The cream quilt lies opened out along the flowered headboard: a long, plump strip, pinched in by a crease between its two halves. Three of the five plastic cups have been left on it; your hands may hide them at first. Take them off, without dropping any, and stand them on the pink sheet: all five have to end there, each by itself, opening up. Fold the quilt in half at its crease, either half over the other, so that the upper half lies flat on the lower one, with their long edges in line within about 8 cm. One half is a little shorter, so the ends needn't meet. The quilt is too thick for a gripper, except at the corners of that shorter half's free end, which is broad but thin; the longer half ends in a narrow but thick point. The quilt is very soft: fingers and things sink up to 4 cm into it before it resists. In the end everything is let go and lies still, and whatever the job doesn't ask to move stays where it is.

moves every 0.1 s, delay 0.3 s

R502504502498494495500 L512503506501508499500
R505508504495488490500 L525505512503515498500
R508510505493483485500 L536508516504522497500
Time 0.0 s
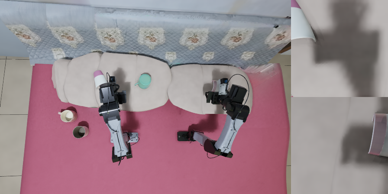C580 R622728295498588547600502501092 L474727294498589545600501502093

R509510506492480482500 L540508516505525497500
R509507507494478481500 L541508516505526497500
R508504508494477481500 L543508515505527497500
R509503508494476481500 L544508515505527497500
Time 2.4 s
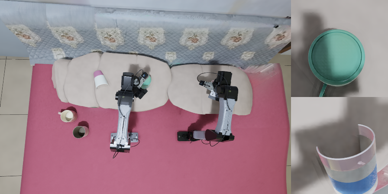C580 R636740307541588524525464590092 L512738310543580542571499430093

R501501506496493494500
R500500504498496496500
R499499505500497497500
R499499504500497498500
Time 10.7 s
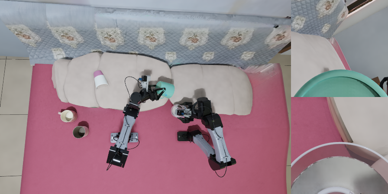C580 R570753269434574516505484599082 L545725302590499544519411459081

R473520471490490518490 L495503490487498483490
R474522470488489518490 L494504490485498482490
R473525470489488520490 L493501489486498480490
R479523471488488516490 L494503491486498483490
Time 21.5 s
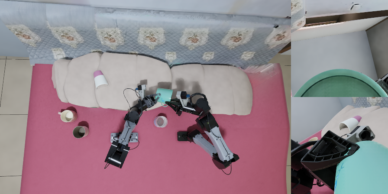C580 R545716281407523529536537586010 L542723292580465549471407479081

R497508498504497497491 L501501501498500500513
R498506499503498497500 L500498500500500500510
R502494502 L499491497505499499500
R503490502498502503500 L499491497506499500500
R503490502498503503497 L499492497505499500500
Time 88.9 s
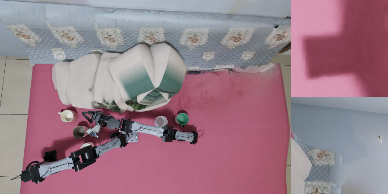C580 R431735265406500534496401489092 L377784192492599508478490597092

R499510501
R498510501
R499510501
R499509501
R499506501
R500503501
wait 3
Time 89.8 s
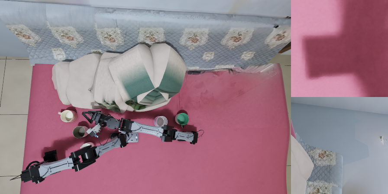C580 R431737265406501534495401489092 L377784192492599508478490597092

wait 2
R507481504495502503460
R513462508490504506460
R522439512485506510460
R521431511488506512460
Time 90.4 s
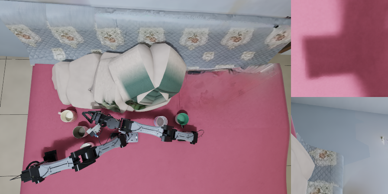C580 R431738265406502534494401490070 L377784192492599508478490597092

R520425510493505515460
R519428508497504515479
R527415511493506516500
R525421511493505515500
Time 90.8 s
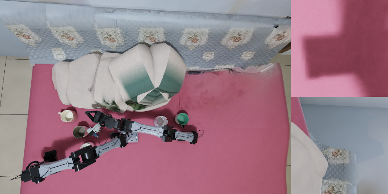C580 R432739266407509536491400501001 L377784192492599508478490597092

R523423510495505515500
R521430507498503514500
R530420510493505515500
R529426510493505513500
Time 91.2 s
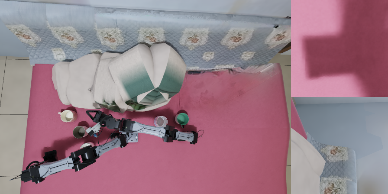C580 R433733267408506538496400507000 L377784192492599508478490597092

R527428509495505514500
R523431509498504514500
R532420512493506515500
R531426512494506514500
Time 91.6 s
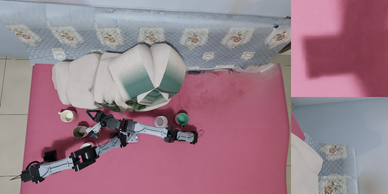C580 R436727267408506539498401512000 L377784192492599508478490597092

R529429511495505515500
R539417516492506517500
R536425515493506515500
R533429514495505514500
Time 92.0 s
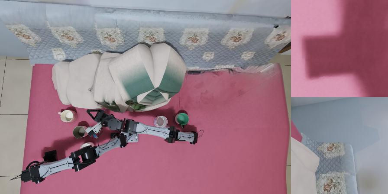C580 R438721268409505541502401517000 L377784192492599508478490597092

R528436511498504513500
R538426513493505515500
R536431512493505513500
R535431512495505514500
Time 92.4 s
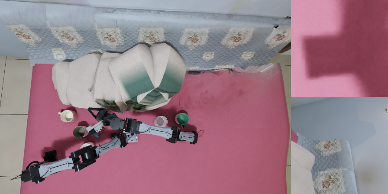C580 R441714270410504543507403522000 L377784192492599508478490597092

R531434509498504514500
R543428515494505515500
R541434515494505513500
R538436514496504513500
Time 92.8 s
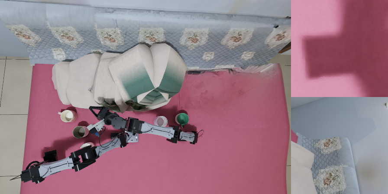C580 R444710271410504544509404528000 L377784192492599508478490597092

R547426517493505515500
R541435513494504513500
R536438510496503514500
R542436513496502514500
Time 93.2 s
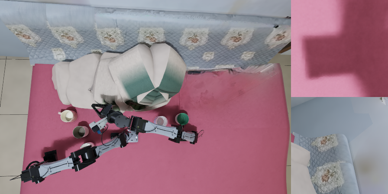C580 R449705274412505546512406533000 L377784192492599508478490597092

R548436517494502513500
R544442515495502511500
R546442516494501512500
R538448509495499511500
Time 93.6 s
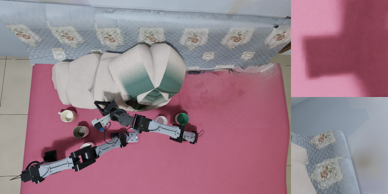C580 R455698278413504549517409538000 L377784192492599508478490597092

R543447511495498511500
R550442517495498512500
R545445512497498511500
R547446513496498511500
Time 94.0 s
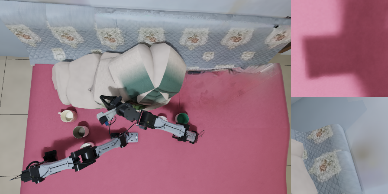C580 R461694284414506550519412543000 L377784192492599508478490597092

R538455506497497509500
R541457508497496509500
R548453512496496510500
R556451516496497509500
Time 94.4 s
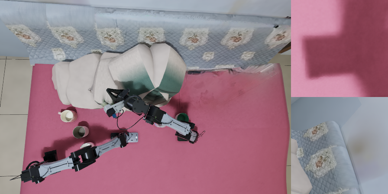C580 R469689292413506550522415548000 L377784192492599508478490597092

R549455510497497509500
R546459506497496508500
R547464506495495507500
R551467508494495506500
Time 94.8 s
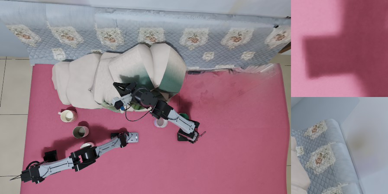C580 R480683300413505549525418552000 L377784192492599508478490597092

R545466506496496507500
R547464502496496507500
R549465499495496507500
R553463499495496508500
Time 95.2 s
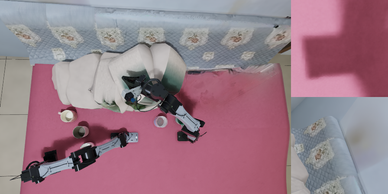C580 R490681308412507548525422558000 L377784192492599508478490597092

R548461497497497508500
R549465494495498507500
R550469493493498507500
R554468494492498508500
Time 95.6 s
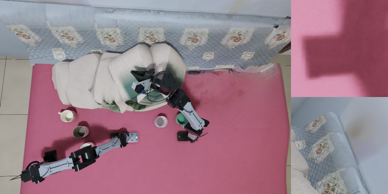C580 R501679314412509546526427564000 L377784192492599508478490597092

R548466491495499508500
R547470488494499507500
R548477487491499505500
R552480488489499505500
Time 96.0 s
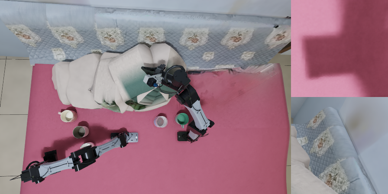C580 R513677318412512547528434570000 L377784192492599508478490597092

R545476489493500506500
R545472484494501507500
R548473478493501507500
R553473477491501507500
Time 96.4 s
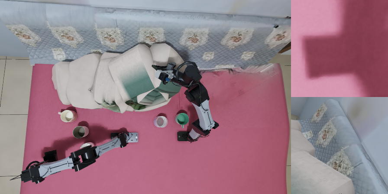C580 R525680322414519547530445578000 L377784192492599508478490597092

R544475479494501506500
R539482480493501505500
R540488481490502504500
R545489479489502505500
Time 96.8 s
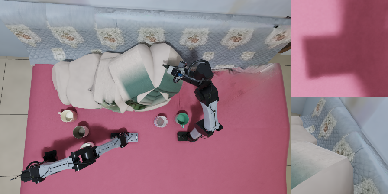C580 R539680322415523548534455583000 L377784192492599508478490597092

R547488480490504505500
R544494478488503505500
R535496478489502504500
R531501481488502504500
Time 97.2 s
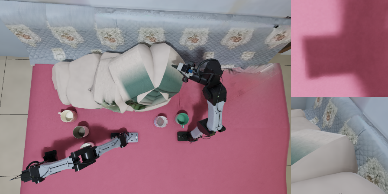C580 R551684322418531547539470587000 L377784192492599508478490597092

R526504482489502503500
R523504484490502503500
R516499484494501502500
R512497484496501502500
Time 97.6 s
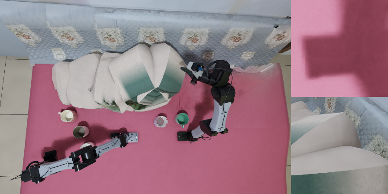C580 R562690321420539545543485589000 L377784192492599508478490597092

R510497485496501502500
R510499486496501502500
R510496486497501501500
R509494485498500501500
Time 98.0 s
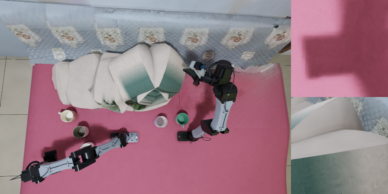C580 R565696320421545543545495589000 L377784192492599508478490597092

R508491487500500502500
R508490490501500502500
R507493490500500502500
R507494490500500501500
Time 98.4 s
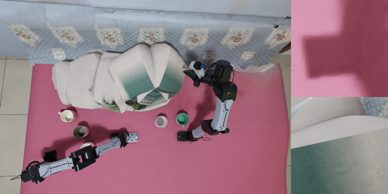C580 R567699319422548540547501588000 L377784192492599508478490597092

R505493490
R504491490
R504490491
R504490491
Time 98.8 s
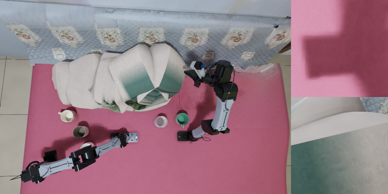C580 R568700319423549540547503588000 L377784192492599508478490597092

R504490491
R503489492502500502500
R501489492503500502500
R501490492503500502500
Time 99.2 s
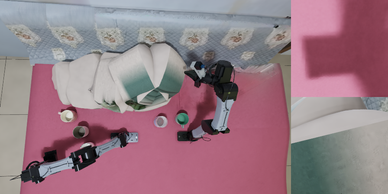C580 R569700319423550540547504588000 L377784192492599508478490597092

R500492493
R500497498
R500503503
R500506505
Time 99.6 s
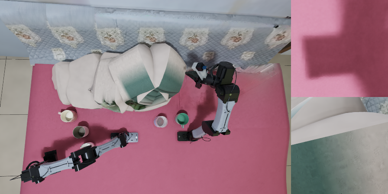C580 R569697316422547541547501588000 L377784192492599508478490597092

R500505504
R500503503
R500502502
R500501502
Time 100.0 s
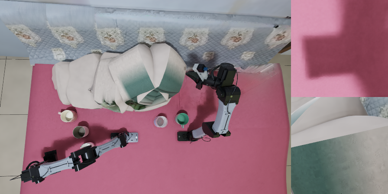C580 R569697316422547541547501588000 L377784192492599508478490597092

R500501502
R500501502
R500501502
R500501502
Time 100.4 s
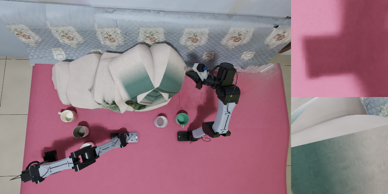C580 R569698317422547541547502588000 L377784192492599508478490597092

R500501502
R500501502
hold
hold
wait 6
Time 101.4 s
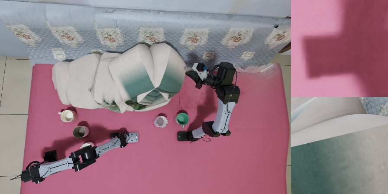C580 R569698317422547541547502588000 L377784192492599508478490597092

hold
R493512505498499497500
R486524511497499495500
R487525512497499495500
R482534511495499494500
R479537512495499493500
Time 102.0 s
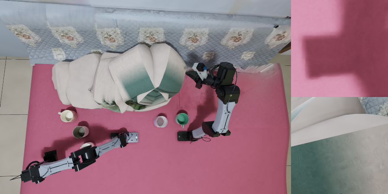C580 R569699319423548542548501588000 L378784192492599508478490597092

R482532507495499494500
R480531506495499494500
R477534509495499493500
R479531507495499494500
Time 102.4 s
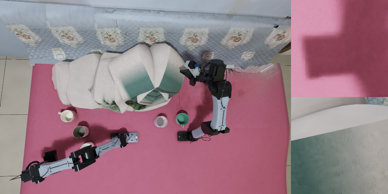C580 R563708322425554539546501589000 L378784192492599508478490597092

R477535508494498494500
R474535509494498494500
R476530506495498495500
R473532505495498495500
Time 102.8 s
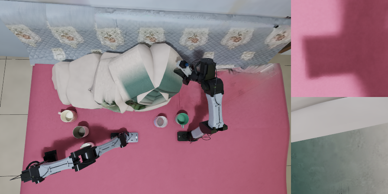C580 R557715325428558537545500589000 L378784192492599508478490597092

R471534504495498494500
R473534502494498495500
R469540500492498495500
R466546500492498494500
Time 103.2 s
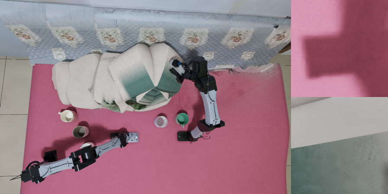C580 R549720328429561536543498590000 L378784192492599508478490597092

R471544499492499494500
R470550499491500493500
R470554498490501492500
R476551498490502492500
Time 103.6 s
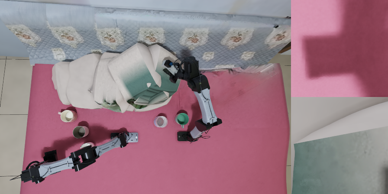C580 R540724328429561534541497591000 L378784192492599508478490597092

R475557497490503492500
R466567494489501492500
R467565490488499491500
R471564488486497491500
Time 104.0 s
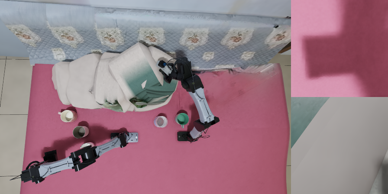C580 R536728330432562538545495589000 L378784192492599508478490597092

R471564487485494492500
R471564486485493493500
R471563486485493493500
R471564486485492493500
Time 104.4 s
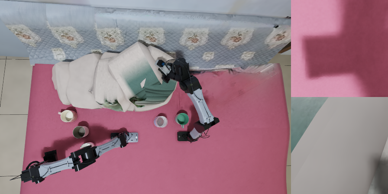C580 R535728331435562543550492586000 L378784192492599508478490597092

R471563486485492493500
R471563486485492493500
R471563486485492493500
R471563486485492493500
R471563486485492493500
R471563486485492493500
R471563486485492493500
R500500500500500500500
hold
R498502498
R498503498
R508500491497500503500
R518497484495500506500
R525498472493498507500
R529496464493496508500
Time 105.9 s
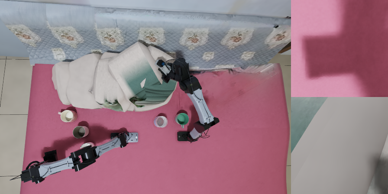C580 R536728331435562544551492586000 L378784192492599508478490597092

R523496458496492507500
R516497453499488506500
R499501455502485506500
R487506458504483506500
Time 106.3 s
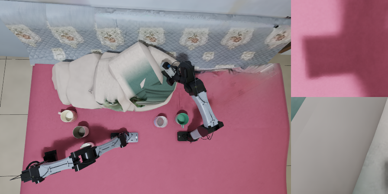C580 R545730324432562539551502586000 L378784192492599508478490597092

R474509466502484504500
R464512470500485503500
R453512474498486502500
R441514473497485502500
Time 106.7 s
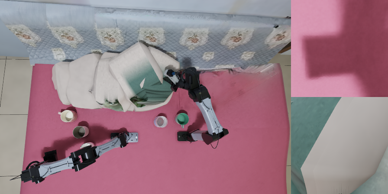C580 R545731317426557535543500590000 L378784192492599508478490597092

R431518471494484503500
R437520471492483503500
R434526470490483503500
R430533468489483502500
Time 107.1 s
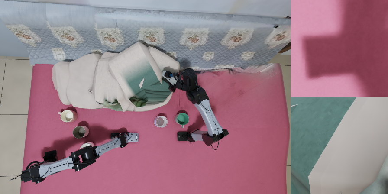C580 R541729318428556541545493589000 L378784192492599508478490597092

R435534468489483501500
R444536466487482500500
R441541465487482500500
R443541464487482500500
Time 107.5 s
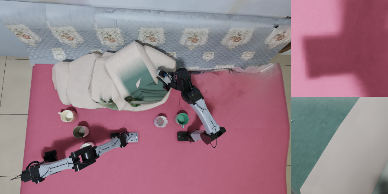C580 R532728319427554543546491588000 L378784192492599508478490597092

R446542463487481500500
R450542461486480499500
R451542461486480500500
R451542461486480500500
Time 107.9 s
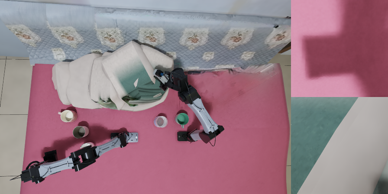C580 R530727320428553545548490587000 L378784192492599508478490597092

R451542461485480500500
R451542461486480500500
R451542461486479500500
R452542461486479500500
R451542461486479500500
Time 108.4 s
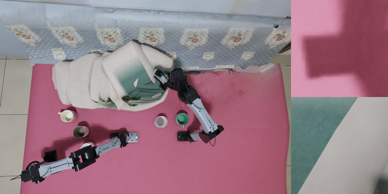C580 R530727320429553545548490587000 L378784192492599508478490597092

R451542461486479500500
R452542461486479500500
R451542461486479500500
R500500500500500500500
hold
R497502497
R495502495
R494502494499497500500
R494502494499497500500
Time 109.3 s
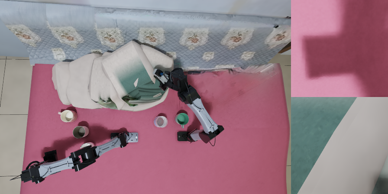C580 R531727321429553546549490587000 L378784192492599508478490597092

R493502494499497501500
R493502493499496501500
R493502493499496501500
R504497492499496501500 L505491511500503501460
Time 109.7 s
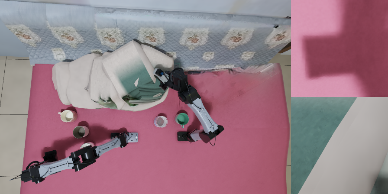C580 R531727321430553547550490586000 L378784192492599508478490597092

R516491491499496500500 L511482522500505501460
R521488490499496501500 L514478525500506502460
R531480488500498501500 L514467531499508505460
R539471488502500502500 L515461533499510506460
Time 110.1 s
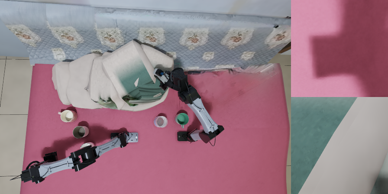C580 R532728321429554546549491587000 L379785193494599509478490597053

R545464488504502503500 L518461535500511506479
R536465493506503503500 L513471525500508505500
R535467493505506504500 L515474526501508505500
R538469493503509504500 L518475529501509504500
